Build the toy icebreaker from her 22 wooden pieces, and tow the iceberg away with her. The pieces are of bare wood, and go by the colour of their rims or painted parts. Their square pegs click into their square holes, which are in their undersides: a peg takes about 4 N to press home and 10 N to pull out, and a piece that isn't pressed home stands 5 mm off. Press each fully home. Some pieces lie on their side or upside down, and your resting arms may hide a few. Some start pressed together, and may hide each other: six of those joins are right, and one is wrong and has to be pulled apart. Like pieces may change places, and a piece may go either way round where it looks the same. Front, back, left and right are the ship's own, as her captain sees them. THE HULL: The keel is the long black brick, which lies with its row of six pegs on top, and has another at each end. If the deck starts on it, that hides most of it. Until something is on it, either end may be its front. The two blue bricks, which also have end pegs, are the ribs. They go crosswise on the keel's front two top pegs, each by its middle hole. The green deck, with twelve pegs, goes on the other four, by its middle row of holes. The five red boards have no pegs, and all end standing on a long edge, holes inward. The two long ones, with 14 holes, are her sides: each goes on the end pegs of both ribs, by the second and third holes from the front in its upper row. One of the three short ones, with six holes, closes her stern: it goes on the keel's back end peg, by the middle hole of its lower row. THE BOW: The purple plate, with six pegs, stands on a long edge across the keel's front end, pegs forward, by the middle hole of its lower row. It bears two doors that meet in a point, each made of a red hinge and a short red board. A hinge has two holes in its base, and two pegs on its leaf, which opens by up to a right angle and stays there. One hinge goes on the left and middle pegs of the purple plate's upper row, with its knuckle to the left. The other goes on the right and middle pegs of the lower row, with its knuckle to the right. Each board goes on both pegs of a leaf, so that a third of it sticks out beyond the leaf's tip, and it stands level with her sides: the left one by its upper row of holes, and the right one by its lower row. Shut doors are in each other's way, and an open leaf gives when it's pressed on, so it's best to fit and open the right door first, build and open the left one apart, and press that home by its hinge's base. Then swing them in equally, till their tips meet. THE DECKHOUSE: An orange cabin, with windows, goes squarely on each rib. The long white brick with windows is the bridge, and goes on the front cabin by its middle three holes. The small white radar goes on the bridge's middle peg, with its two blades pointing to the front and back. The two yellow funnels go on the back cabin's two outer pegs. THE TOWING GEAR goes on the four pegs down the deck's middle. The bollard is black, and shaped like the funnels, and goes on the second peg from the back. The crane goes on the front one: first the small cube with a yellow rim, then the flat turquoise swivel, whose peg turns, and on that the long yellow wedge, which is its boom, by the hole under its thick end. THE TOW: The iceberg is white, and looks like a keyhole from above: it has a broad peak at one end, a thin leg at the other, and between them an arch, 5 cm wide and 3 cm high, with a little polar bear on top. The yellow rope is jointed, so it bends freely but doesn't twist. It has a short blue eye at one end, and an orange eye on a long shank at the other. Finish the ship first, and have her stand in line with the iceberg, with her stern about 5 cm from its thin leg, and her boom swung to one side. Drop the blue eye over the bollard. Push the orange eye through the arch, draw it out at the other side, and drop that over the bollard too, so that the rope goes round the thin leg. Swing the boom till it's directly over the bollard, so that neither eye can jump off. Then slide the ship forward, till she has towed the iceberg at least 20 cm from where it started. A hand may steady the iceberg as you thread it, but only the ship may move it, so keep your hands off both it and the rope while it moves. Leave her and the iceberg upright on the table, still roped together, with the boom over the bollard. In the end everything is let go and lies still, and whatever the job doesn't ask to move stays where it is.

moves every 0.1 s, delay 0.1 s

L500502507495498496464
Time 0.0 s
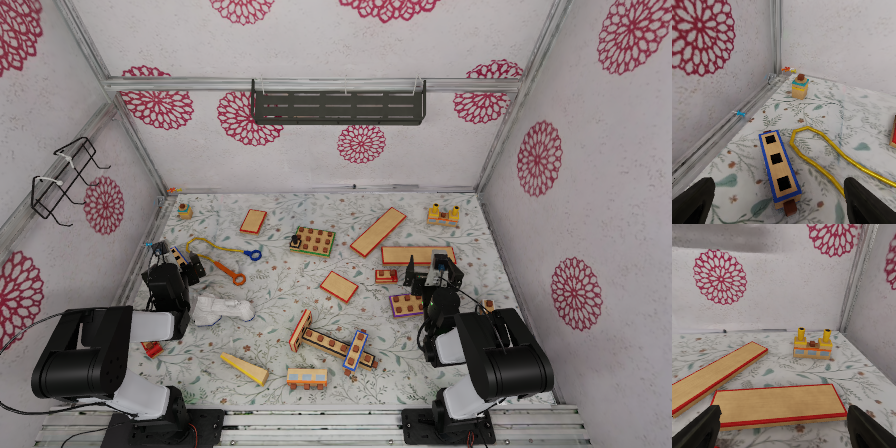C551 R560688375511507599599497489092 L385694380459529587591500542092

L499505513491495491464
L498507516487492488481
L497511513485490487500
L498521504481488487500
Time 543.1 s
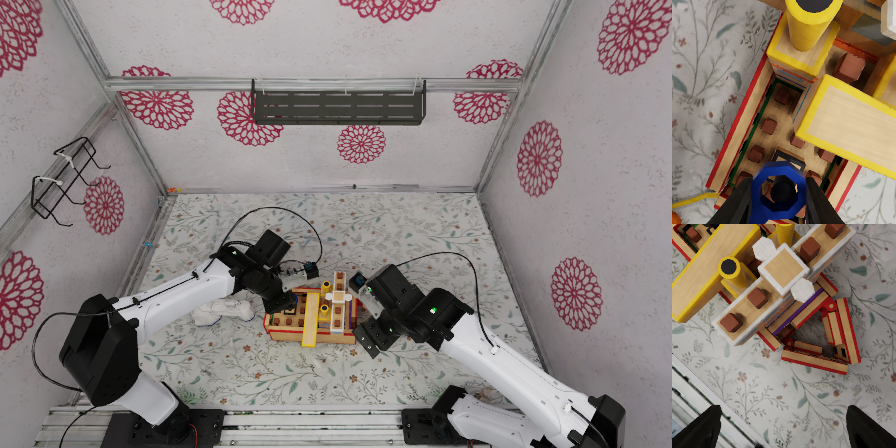C551 R518682326471590532572499569091 L470697349534593516537502407037

L495530495495499504490
L495529496495499504490
L495529496496499504490
L495530495495499504490
L495529496495499504490
L494530496495499504490
L495529495495499504490
L495529495495499504490
L495530495495500504490
L495529495495499504490
L495529495496499504490
L500500500500500500490
L500500500
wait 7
L497500499498499501490
L494499497497499502490
L493499496496499503490
L494499495496499503490
L494500495496499503490
L494500496497499502490
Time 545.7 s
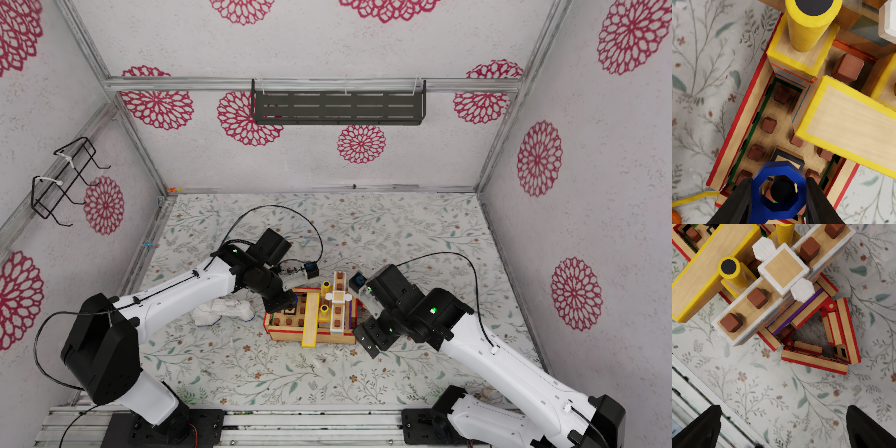C551 R518682326471590532572499569091 L470696349533593515537502407037

L495501496497499502490
L495500496
L495500497
L496500497
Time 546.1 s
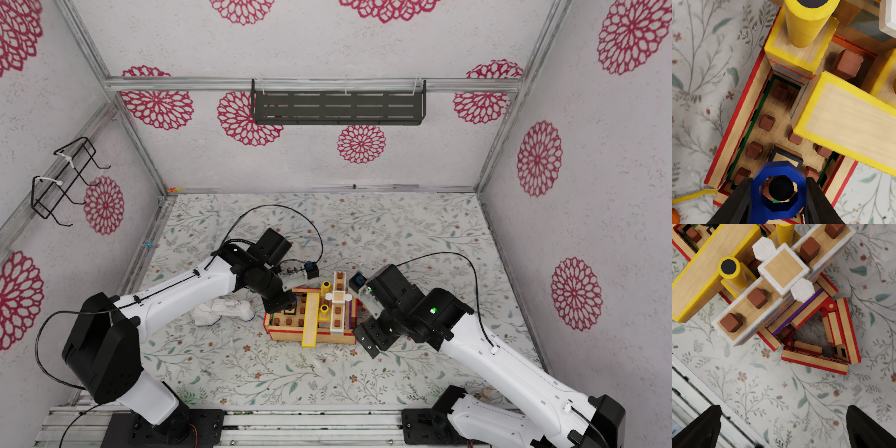C551 R518682326471590532572499569091 L470696349532594513537501407037

L497500498
L498500500
hold
hold
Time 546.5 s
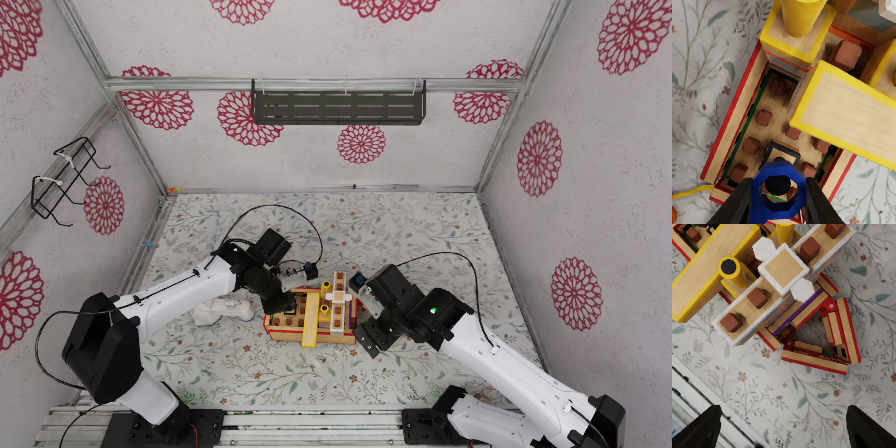C551 R518682326471590532572499569091 L469697348531594512538500407037

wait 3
L501499499
L501499499500501501490
L501500499
L501502499
L500505498
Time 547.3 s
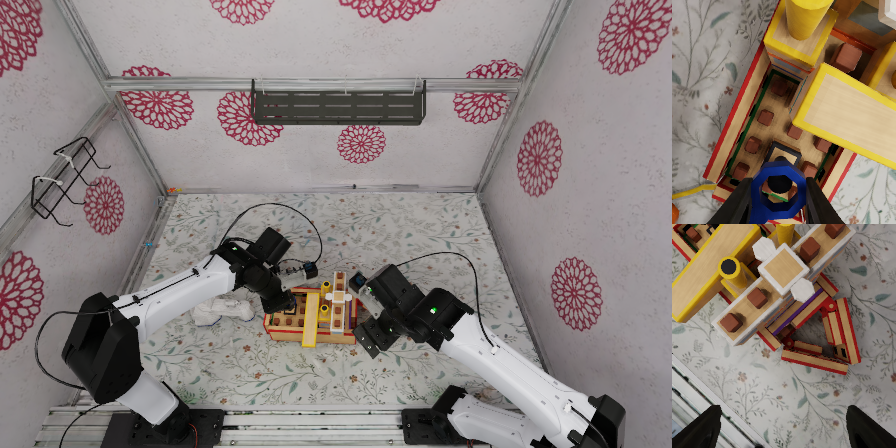C551 R518682326471590532572499569091 L469696348531594512538500407037

L500507498
L500510498
L500513498
L500517498
L500520498
L500520497
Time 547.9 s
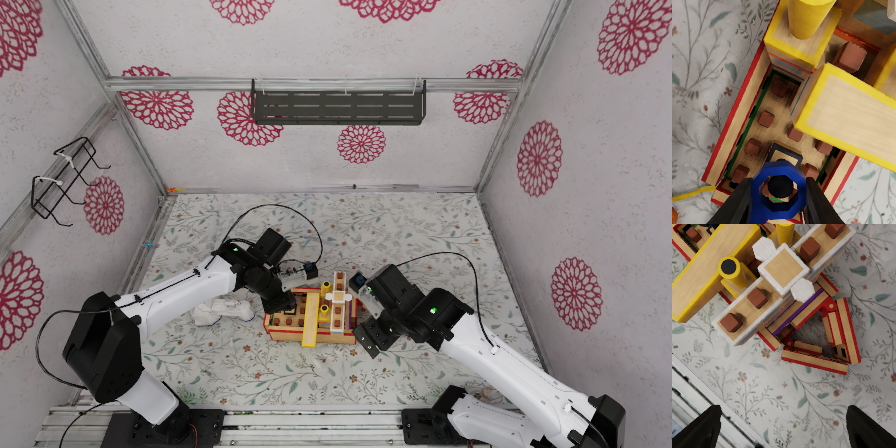C551 R518682326471590532572499569091 L469698348531594512538500407037

L500519498
L500515498
L501515498
L500516498
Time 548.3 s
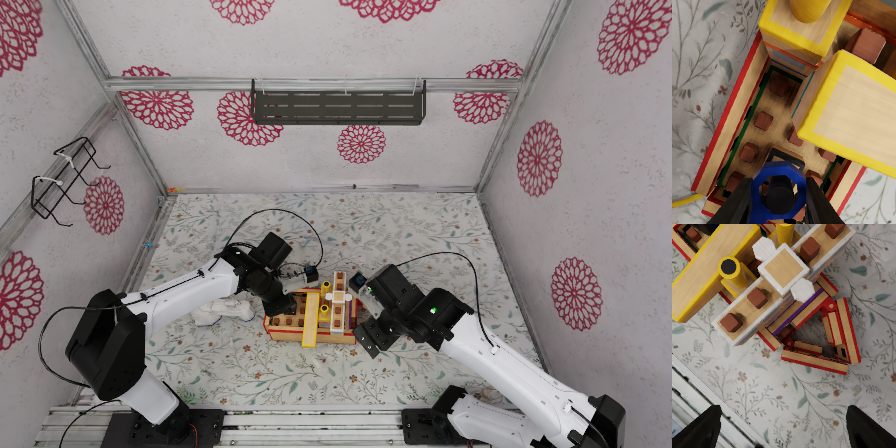C551 R518682326471590532572499569091 L469701349531594512538500407037

L500515497
L500514496
L500511497
L500509497
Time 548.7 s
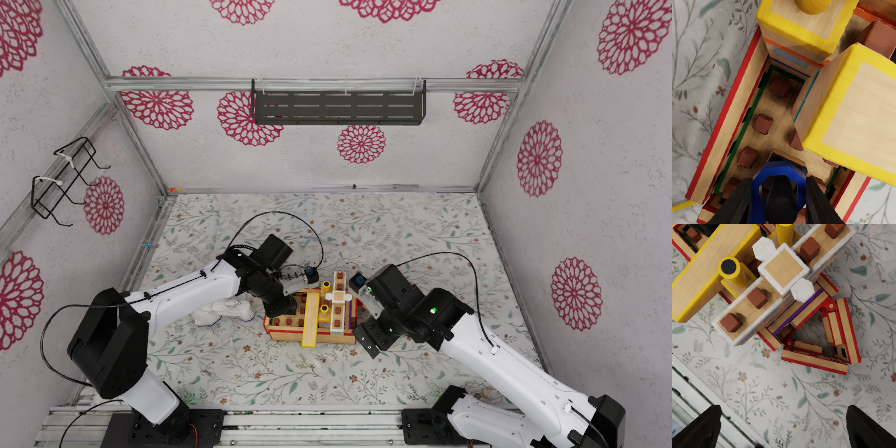C551 R518682326471590532572499569091 L469703349531594512538500407037

L499509496
L499509496
L499509496
L499507496
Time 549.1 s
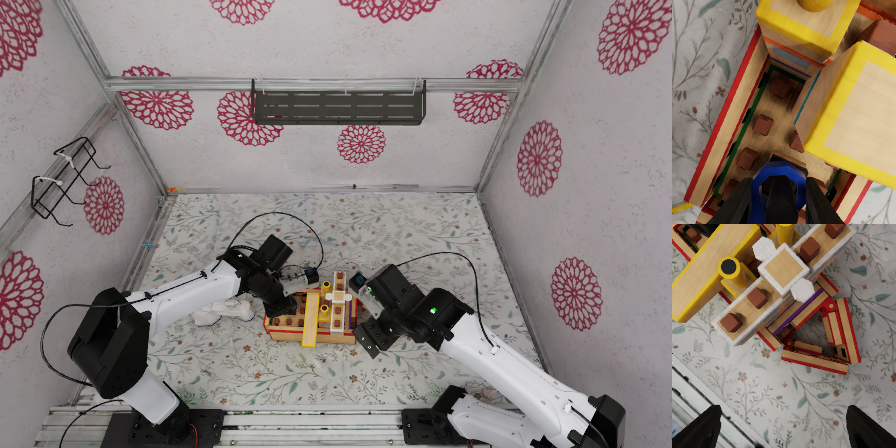C551 R518682326471590532572499569091 L469704349531594512538500407037

L499504498
L499502499
hold
hold
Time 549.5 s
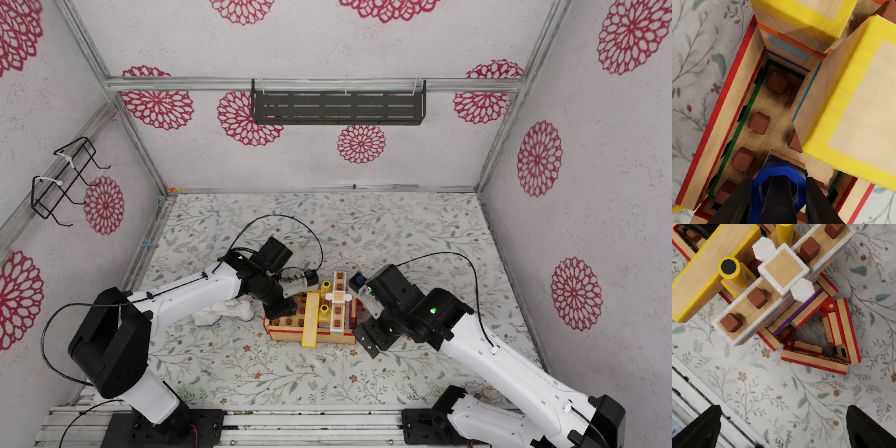C551 R518682326471590532572499569091 L469705348531594512538499407037

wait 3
L500500500500500500515
L500500500500500500515
L500500500500500500513
hold
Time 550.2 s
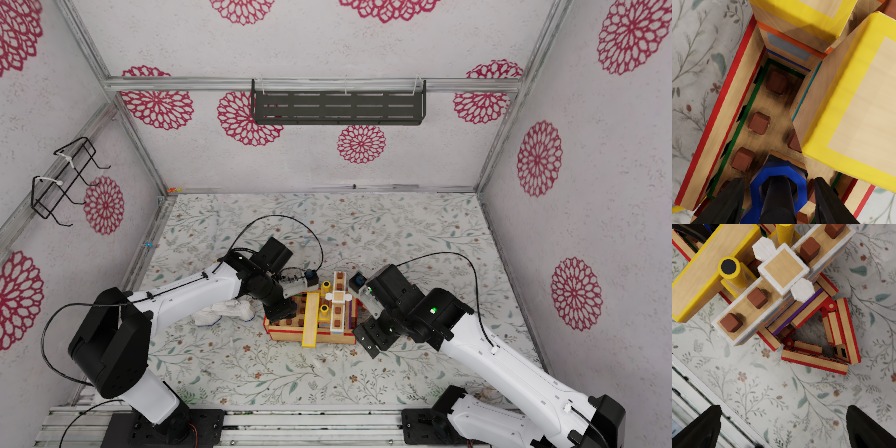C551 R518682326471590532572499569091 L469705348531594512538500407051

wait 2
L496491500
L492481499500499500500
L489472498
L489463498
L479459497499492499500
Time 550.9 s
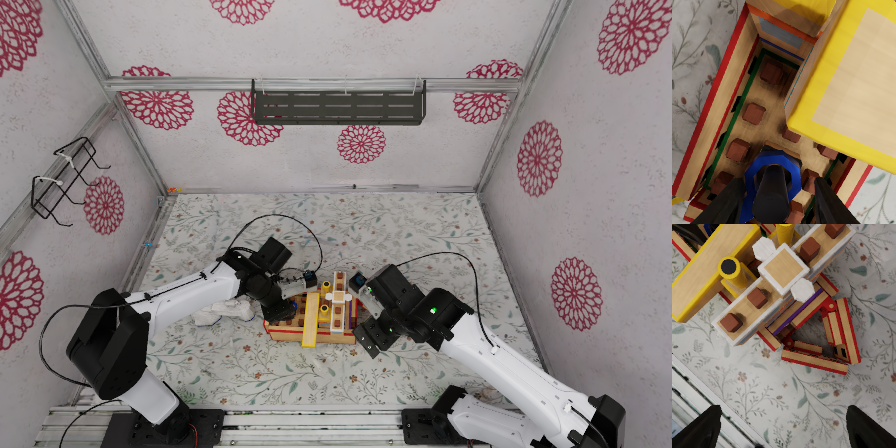C551 R518682326471590532572499569091 L467702347529595511538499407051

L468462494496485499500
L471474493495486500500
L469476489493483500500
L468476486492481500500
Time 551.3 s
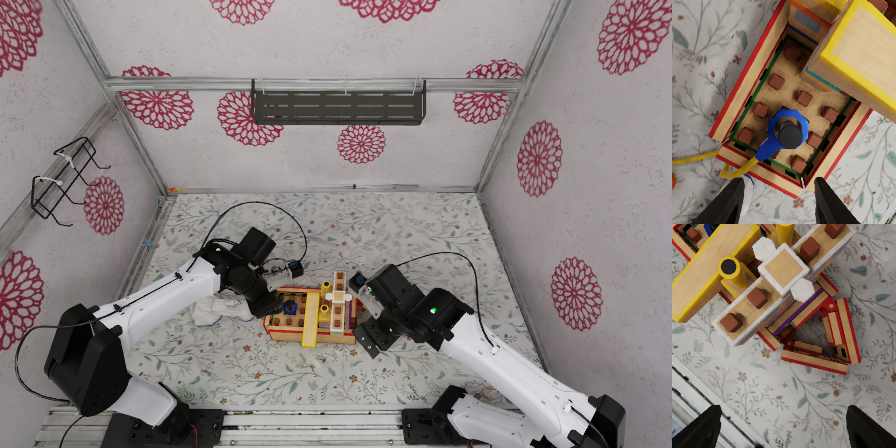C551 R518682326471590532572499569091 L460694346528595512547497412051

L474478489494484499500
L473476489494481499478
L472477487493479499478
L470479489492475499489
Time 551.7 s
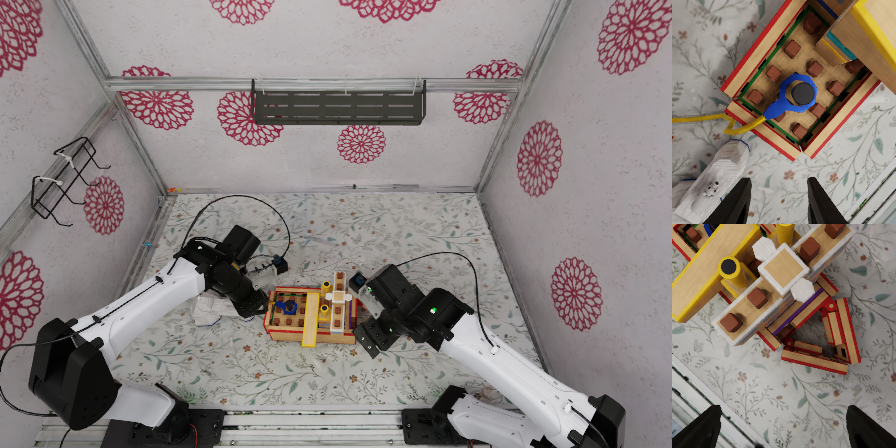C551 R518682326471590532572499569091 L451690343525596510563492423030

L470480491492474499500
L473482493492473499500
L474484493491473500500
L477487498492473500500
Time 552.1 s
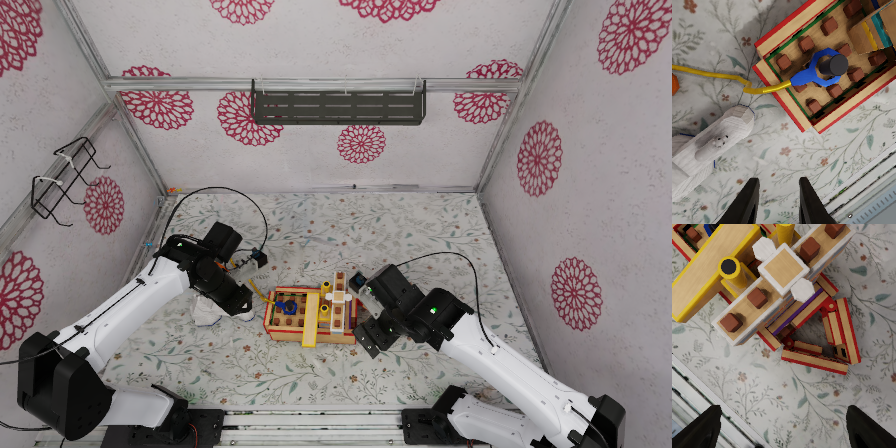C551 R518682326471590532572499569091 L443687341522597508578487439029

L480489502492473500500
L482493508493472500500
L483496512492472500500
L482500514491472501500
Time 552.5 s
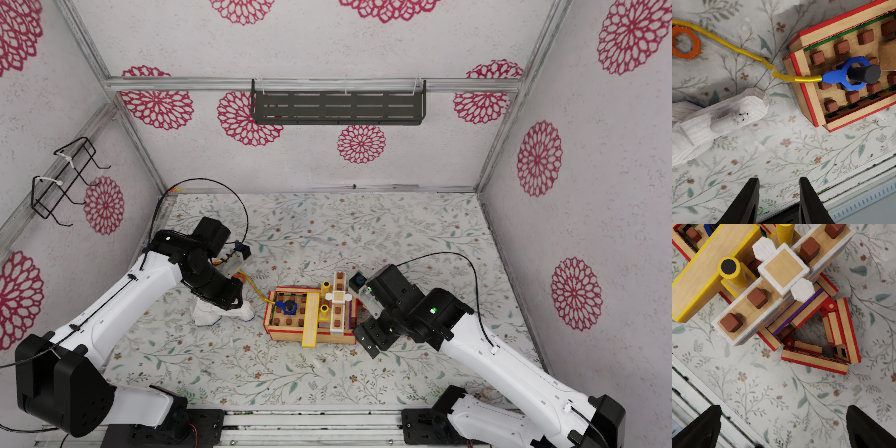C551 R518682326471590532572499569091 L437686344520598507592483465029

L482500515492472501500
L482500514492472501500
L481500513492472501500
L481501513492472501500
